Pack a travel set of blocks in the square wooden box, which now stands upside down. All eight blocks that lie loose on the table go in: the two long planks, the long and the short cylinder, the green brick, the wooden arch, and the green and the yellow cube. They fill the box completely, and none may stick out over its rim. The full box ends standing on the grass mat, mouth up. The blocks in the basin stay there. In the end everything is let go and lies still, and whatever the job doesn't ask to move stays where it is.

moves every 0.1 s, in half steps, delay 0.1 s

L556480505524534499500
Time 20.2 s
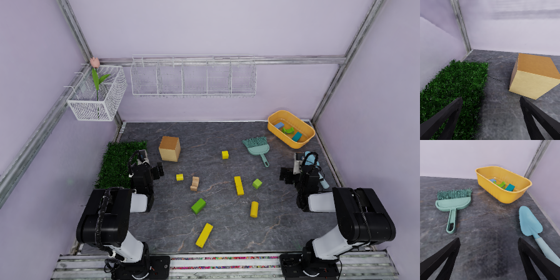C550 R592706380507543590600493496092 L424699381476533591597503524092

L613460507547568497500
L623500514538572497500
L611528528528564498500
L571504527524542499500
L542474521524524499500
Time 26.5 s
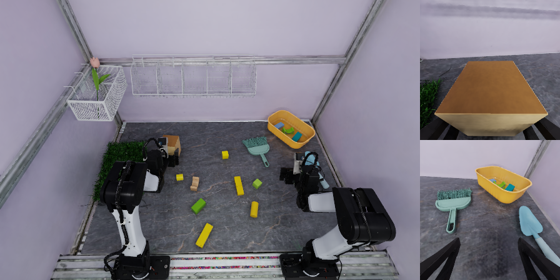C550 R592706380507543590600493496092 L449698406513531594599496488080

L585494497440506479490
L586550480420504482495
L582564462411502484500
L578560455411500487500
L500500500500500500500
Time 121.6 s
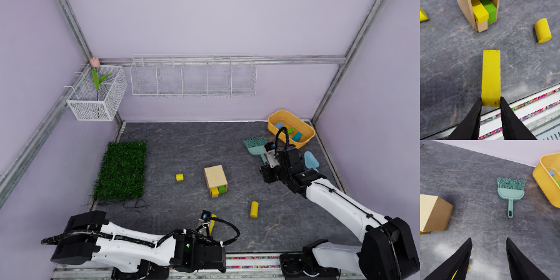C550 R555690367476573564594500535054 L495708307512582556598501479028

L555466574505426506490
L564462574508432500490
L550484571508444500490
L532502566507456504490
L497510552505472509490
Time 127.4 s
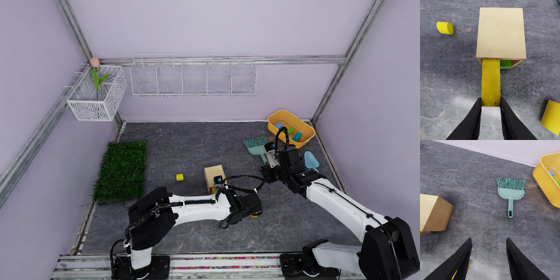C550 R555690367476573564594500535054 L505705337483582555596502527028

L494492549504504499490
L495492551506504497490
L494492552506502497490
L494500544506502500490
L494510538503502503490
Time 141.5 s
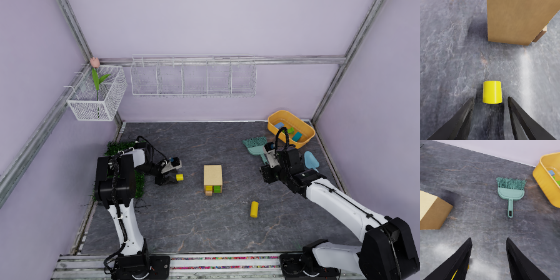C550 R555690367476573564594500535054 L458719372569571511515500401054

L499500499499500501464
L499500490493500501479
L501500483487498501490
L500452497490488501490
L500404514497478503490
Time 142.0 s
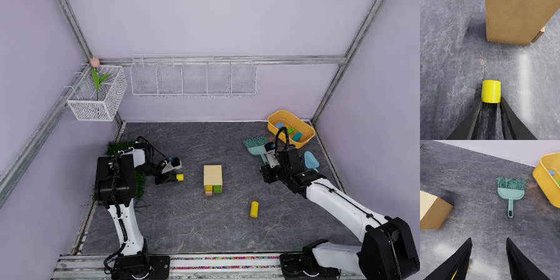C550 R555690367476573564594500535054 L458719371570571508517495401029

L511358515504460504490
L522322515512444508490
L540330490512426508490
L546362473507412504490
L549410462501402501490
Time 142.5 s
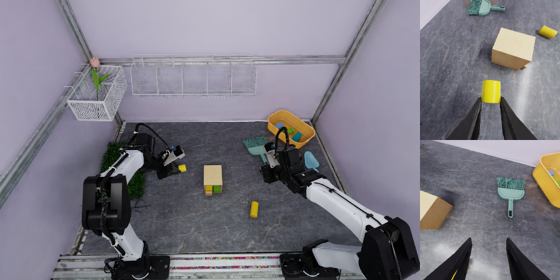C550 R555690367476573564594500535054 L466692366562573529544499410029

L548432469504394499490
L548452472509394495490
L545458478514394492490
L540474487516398493490
L536484494516402493490
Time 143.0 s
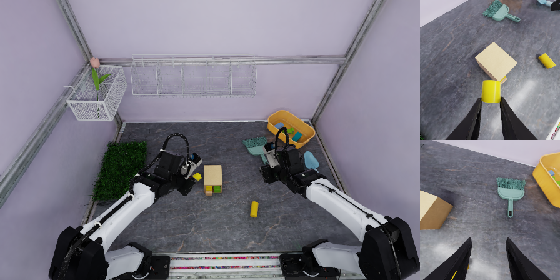C550 R555690367476573564594500535054 L483688349540577550578499438029

L531490501517408492490
L528496501519412491490
L528500501520420489490
L532496503523426489490
L532498505523436489490
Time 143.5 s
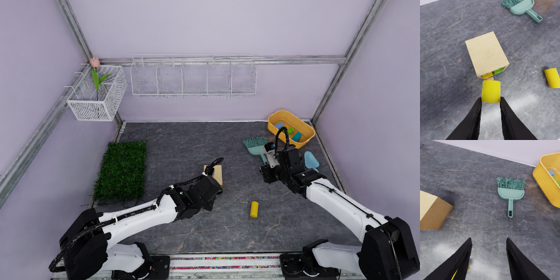C550 R555690367476573564594500535054 L495697340516578560596503471029

L532506505523442489490
L528506509522452488490
L529502517522460488490
L523506528522468491490
L518516537520474495490
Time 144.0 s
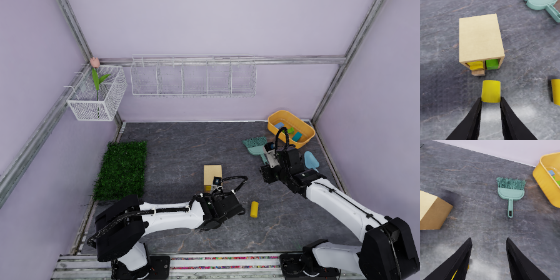C550 R555690367476573564594500535054 L502706337502577564600504492029

L507510546519480496490
L504494551517484495490
L505472547520488492490
L504464543520490492490
L504466534519492494490
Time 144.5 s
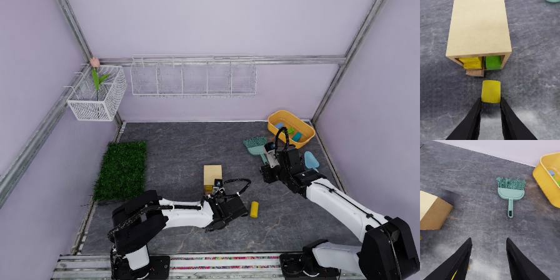C550 R555690367476573564594500535054 L502712339498576564600505497029

L505466531517494495490
L502468531517492495490
L502468531517492498490
L500470527516494496490
L502474520511496498490
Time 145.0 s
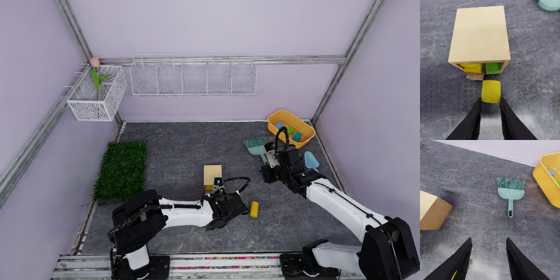C550 R555690367476573564594500535055 L503710342498574568600503500029

L498486510507498499490
L498490504
L501492501
L501494499
L501496499
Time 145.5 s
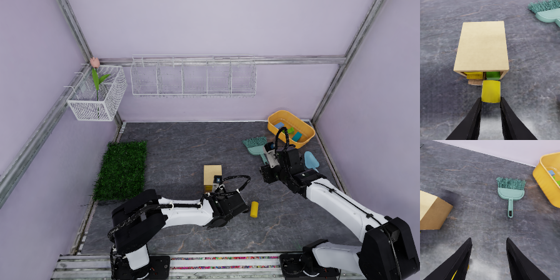C550 R555690367476573564594500535055 L503709343497571570600503501029

L501496499
L501496499
hold
hold
hold
hold
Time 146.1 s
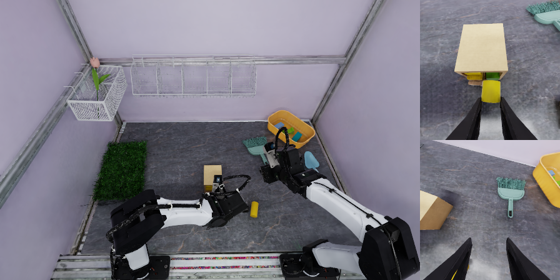C550 R555690367476573564594500535055 L503708343498571570600502501029

hold
L501504504500492500490
L502506511500486500490
L501506513499486501490
L494516511500488506490
L483524505498492510490
L483524502498494510490
L484522501497494508490
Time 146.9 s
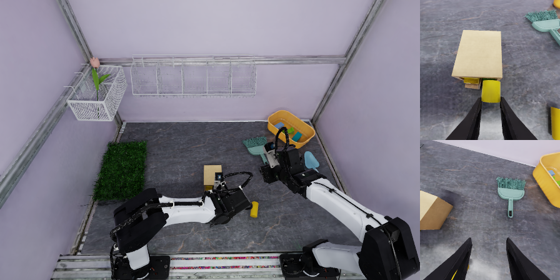C550 R555690367476573564594500535055 L505706345497570571600499505029

L484522501497496508490
L486522500497496508490
L487522498497496508490
L489518500497496508490
L492512500500498506490
L496502501
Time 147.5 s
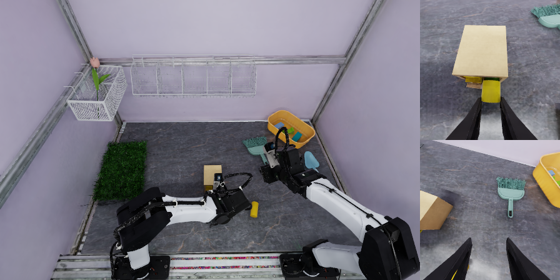C550 R555690367476573564594500535055 L503709345493571570600503507029

hold
hold
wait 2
L504498507
L505498514
L505500523
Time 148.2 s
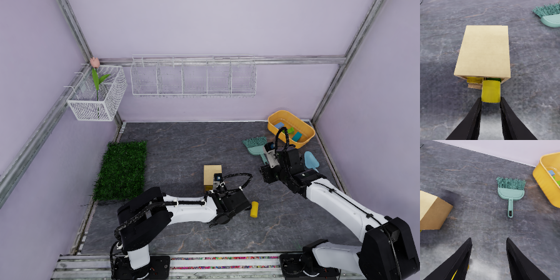C550 R555690367476573564594500535055 L503709346492571570600503508029

L507502529
L510502529
L510504529499502499490
L509504519
L510504510
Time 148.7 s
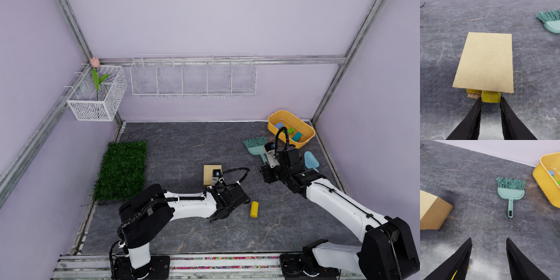C550 R555690367476573564594500535055 L502709351491570571599503510029

L510504502496506498490
L511504500496506498490
L511504500496504498490
L510504499496504498490
L510504499
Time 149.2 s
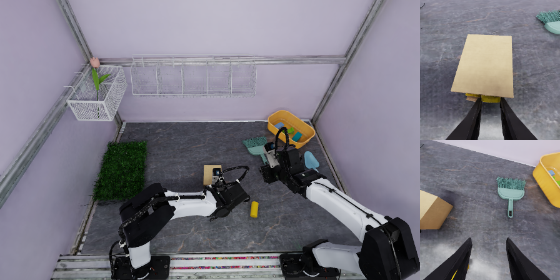C550 R555690367476573564594500535055 L503709352491570571600503509029

L507502499
L506502500
hold
hold
hold
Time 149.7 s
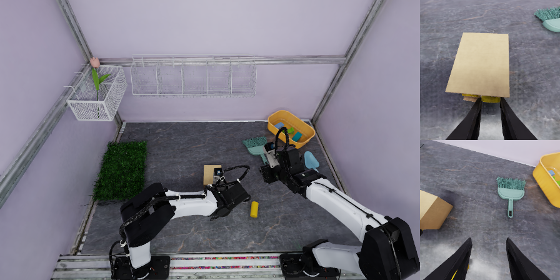C550 R555690367476573564594500535055 L503709351493571570600503508029

hold
hold
L492502497500498503518
L486504494497498506518
L486478483497500506513
L488454470497504506500
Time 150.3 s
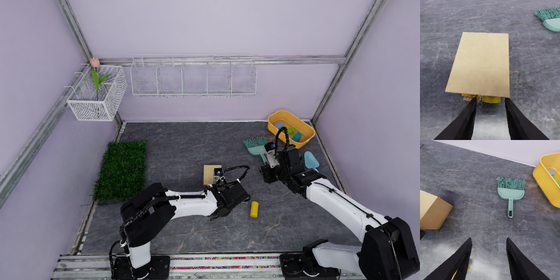C550 R555690367476573564594500535055 L503709351492572569600504508045

R517502503500516500500 L491416467497516503509
R534504507500532500500 L494382467499526499509
R521508461501544501500 L469366493502536493506
R502512414504552504500 L443370515503544494500
R484520378504554504500 L405412533503544497500
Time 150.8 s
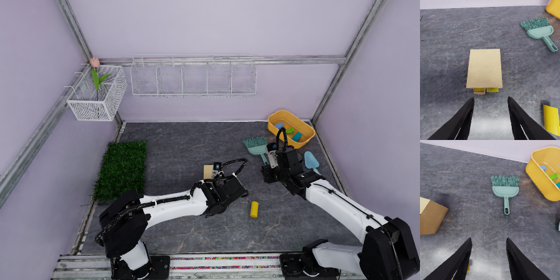C550 R554692361484573566597500524055 L500689350504571570600499495054

R490518378505560506500 L388454541503544503500
R502530391503564503500 L401492535501544507500
R511544397500566497500 L421504533503544506500
R515542404500562494500 L444510528504542502500
R516534411503558494500 L454514524506538500500
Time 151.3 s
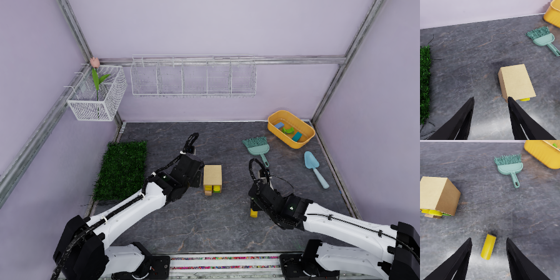C550 R544698336496574567600502504055 L474685361512572569598501481054

R510514428509552497500 L468514519506534497500
R499498441513546502500 L475514515506528497500
R494496456514538503500 L483512514503522497500
R494500464513532505500 L485514511503516497500
R508514479511526498500 L497512506502514496500
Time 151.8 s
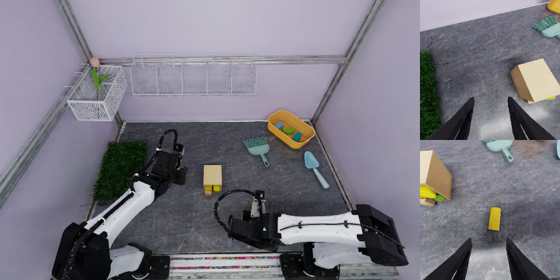C550 R538704321508575566599502485055 L464689365518573566596502472054

R517528489510522490500 L507510499502510496500
R521520499510516488500 L513506496502510496500
R521506505510510490500 L513502496503506497500
R518492508510506493500 L510504496503506497500
R517488509510504493500 L510504496
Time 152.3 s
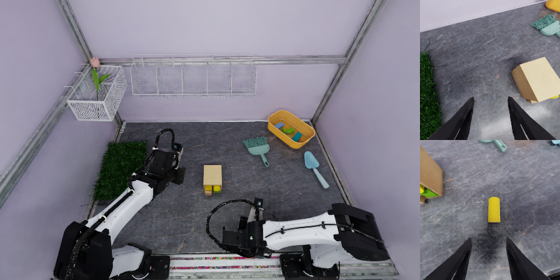C550 R538709318515575565597502476055 L464690366520573566595502469054

R517488509509502492500 L507502496
R518488508510500490500 L506498497
R518488508507500490500 L503494500
R514492506506500492500 L501494499
R510496505503500494500 L500494500
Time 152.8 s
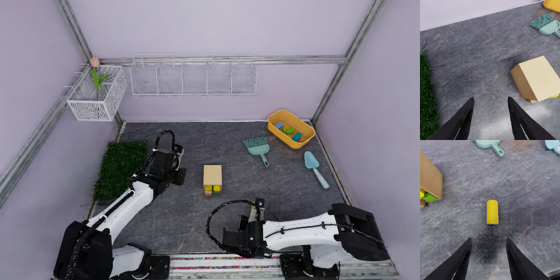C550 R539707319517572568597500476055 L464691366521572566595501468054

R504498502 L499494499
L499496499
hold
hold
hold
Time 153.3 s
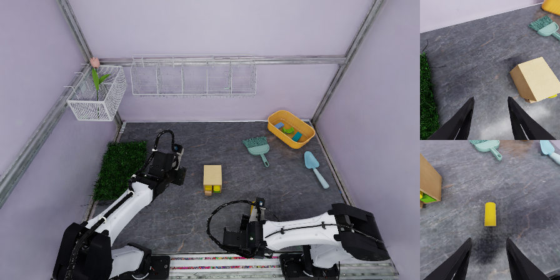C550 R540707320518571568597499476055 L464690365522572566595501468054

hold
R494524517500498506500
R488548534500498508500
R496564542500498506500
R500566541
R500554533500496503500
R503542527500496500500
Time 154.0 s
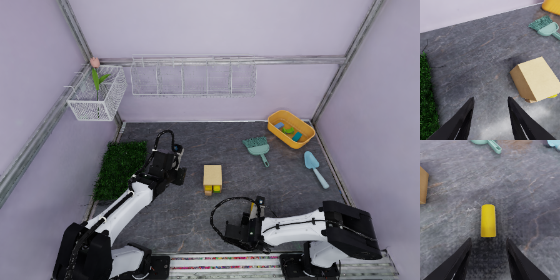C550 R543717325519571568596499474055 L464690365522572566595501468054

R496526520
R494514511
R491508505
R494506503
R497506503
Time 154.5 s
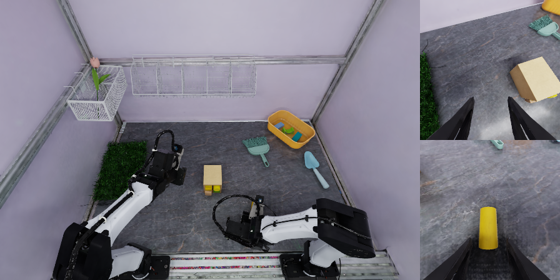C550 R543720328519571568597499474055 L464690365522572566595501468054

R499506501
R500506500
R500504500
hold
hold
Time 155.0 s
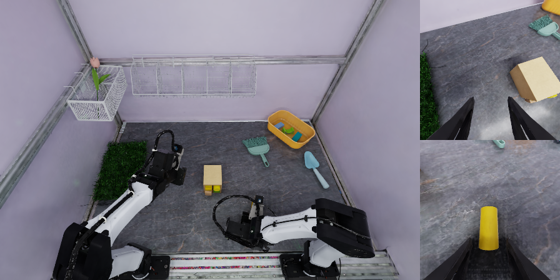C550 R543720328518571568597498476055 L464690365522572566595501468054

hold
hold
R501500501499500501463
R501500501499500501463
R513500496496500493480
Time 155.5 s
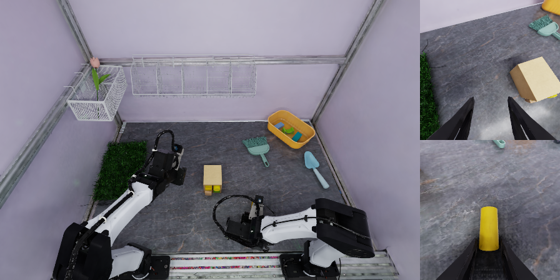C550 R543720328519571568597498475028 L464690365522572566595501468054

R523498489495500486490
R503458494497498494490
R479418501500496506490
R425412507501488510490
R379422511501480507490
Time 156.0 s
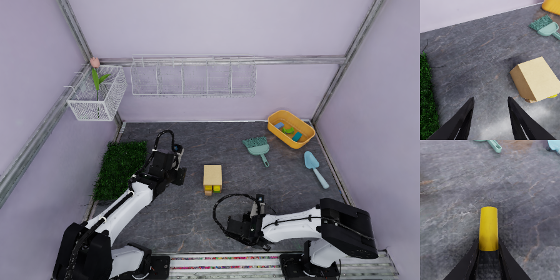C550 R541713329518571568597498476028 L464690365522572566595501468054

R358452506499472499490
R356472503497468491490
R351474505499470496490
R341470509500470506490
R381490516498478504490
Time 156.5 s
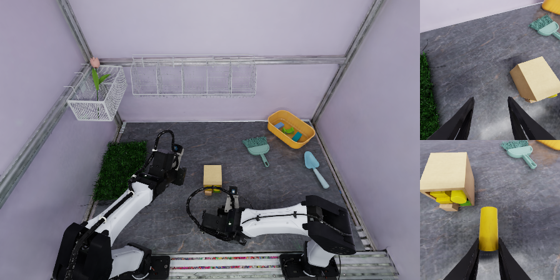C550 R512706332507570571600498493028 L464690365522572566595501468054

R426512520497484503490
R469522523497492500490
R484520526496496501490
R487508521
R486504508
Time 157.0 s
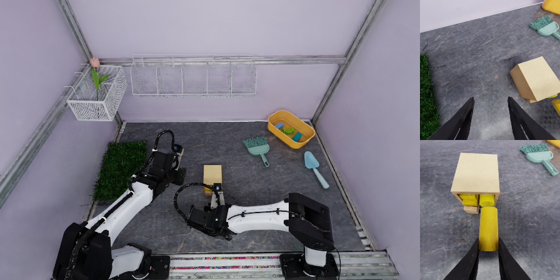C550 R505709336504570571600496498028 L464690365522572566595501468054

R485504498497496506490
R485504495
R486504494
R487504495
R490504495
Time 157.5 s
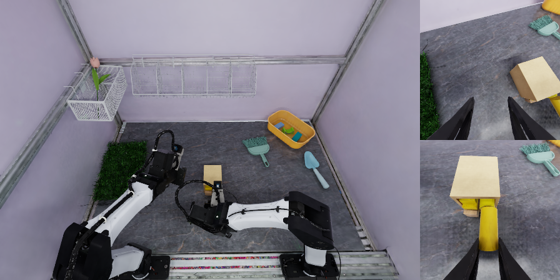C550 R505709337503571571600498498028 L464690365522572566595501468054

R493502496
R494502497
hold
hold
hold
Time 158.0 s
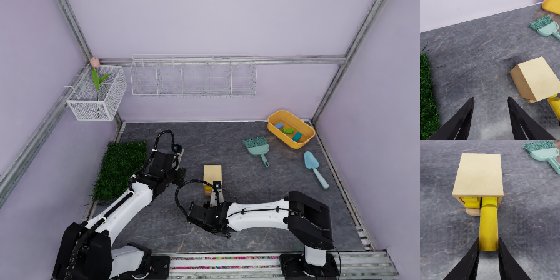C550 R504709336502571570600499499028 L464690365522572566595501468054

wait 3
R498496510501500504490
R495494518501498507490
R496496520501498507490
R501498518
R502496517
R502494514
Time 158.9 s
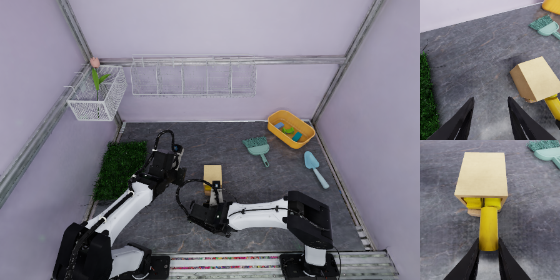C550 R503710338499571570600500501028 L464690365522572566595501468054

R501496510500502503490
R503498509
R504498507
R505498509
R504498507
R504498507
R504498507
R504498507
R504498507
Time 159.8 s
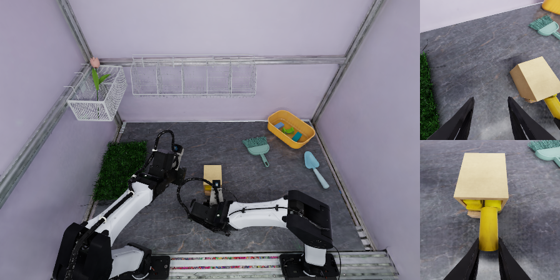C550 R503710339499571570600501501028 L464690365522572566595501468054

R503498503
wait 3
R498498507
R495496513500498500490
R496496523
R496496528
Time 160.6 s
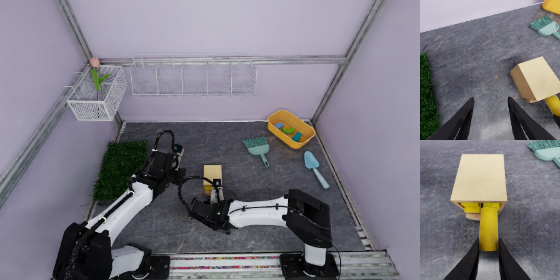C550 R503710341499572570600501500028 L464690365522572566595501468054

R496496534
R494496538
R493496539
R491496541
R493498537501500501490
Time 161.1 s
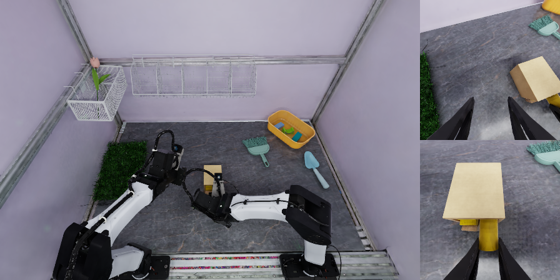C550 R505710347499572569600501500028 L464690365522572566595501468054

R493500534
R491500522
R490498515
R490498510
R490498510
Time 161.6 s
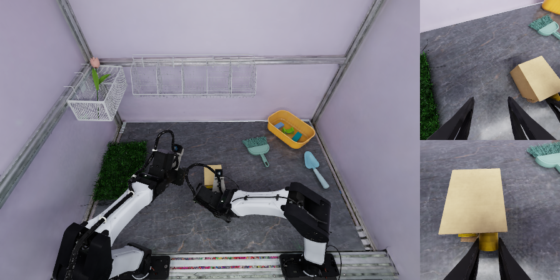C550 R505711350499572569600501500028 L464690365522572566595501468054

R490498510
R490498510
R491498505
R494498503
R496498501
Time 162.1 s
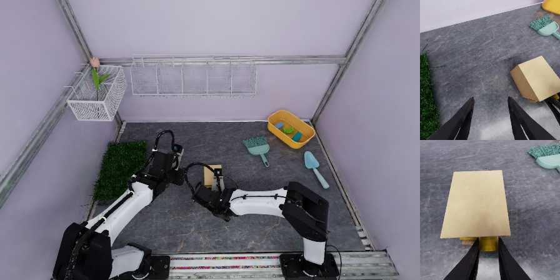C550 R504711351499572570600501500028 L464690365522572566595501468054

hold
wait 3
R504500499500502497518
R510502496499504496518
R511480482499502496513
R512460469499502499500
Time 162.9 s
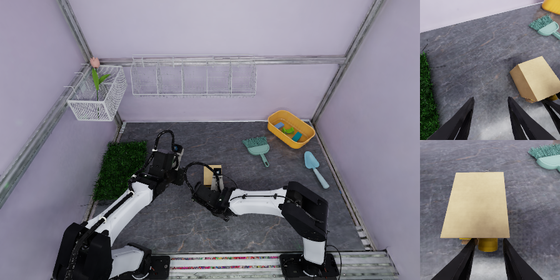C550 R504710352500572570600501500045 L464690365522572566595501468054

R510442449494486497500
R502424432493472498500
R549422432485452495511 L484492512504484499500
R603442437476436486511 L467484526510468499500
R653464447471430481506 L509480497520462495537
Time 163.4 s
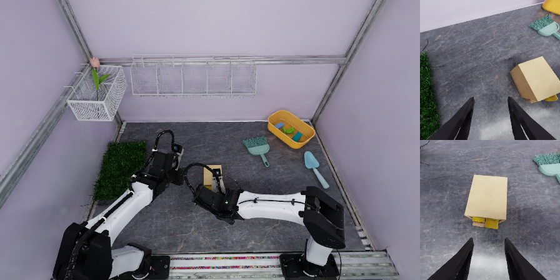C550 R508699342488575565598500518055 L463690366519572567596501472054

R664468462470428482500 L556478467530460491537
R640472465474432486500 L591494442530466491521
R616478460478436488500 L587500446530462491500
R586492458479444489500 L565498464530454491500
R569502457481452491500 L555502468529454493500
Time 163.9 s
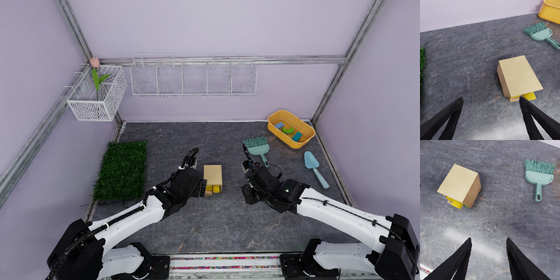C550 R538688343476582551589499545055 L482693354512563576598503482090

R552514465481462491500 L549498471529458493500
R541520470482472492500 L550488475529462493500
R521518472486480497500 L551476488529466487500
R507512475490486498500 L551472493527470485500
R499508476493490501500 L537496498523476492500
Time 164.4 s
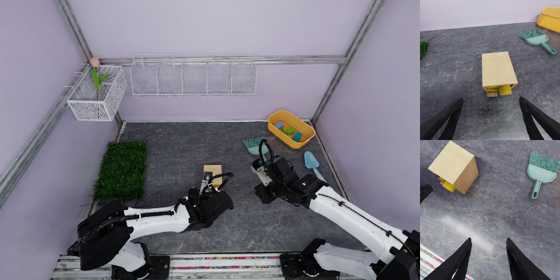C550 R546689341474587542583497555055 L496696346502554584600502496090

R499506479494492503500 L531522501517480501500
R498504480496494504500 L515520505511484503500
R498504483496494504500 L508502506510488499500
R499504484 L503480509512490495500
R502504487 L503476509510494496500
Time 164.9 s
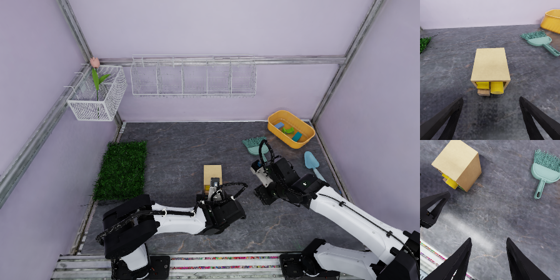C550 R546689340472587540581499558055 L500701345496551586600503503090

R502506490 L503478506510494499500
R502504496 L503480506509496497500
L501484504507496499500
L499494501
hold
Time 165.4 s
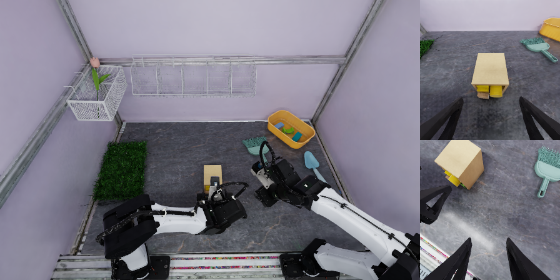C550 R546690339471588539581500559055 L500699346495548588600502505090

hold
hold
L499504499
hold
hold
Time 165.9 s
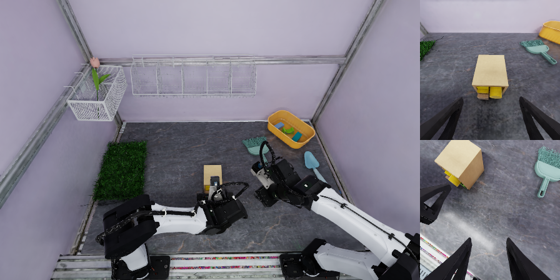C550 R546690339471588539581500559055 L500698346495547588600501505090

hold
L505510514501504499500
L512518527503508494500
L502534534500508497500
L485550533497506503500
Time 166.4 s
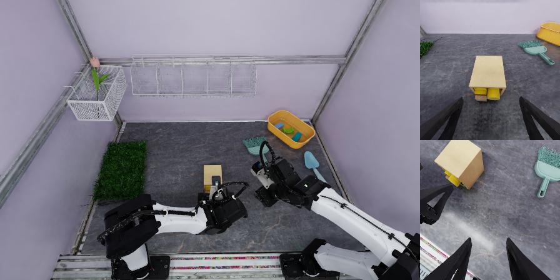C550 R546690339471588539581500559055 L501699348496546589600500504090

L487540521496504504500
L497526511497506500500
L506512503497506497500
L503510500497506497500
L500512500
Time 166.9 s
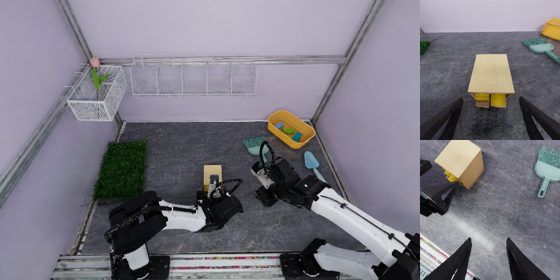C550 R546690339471588539581500559055 L500703351496546589600502504090

L497512500
L497510500
L499506501
hold
hold
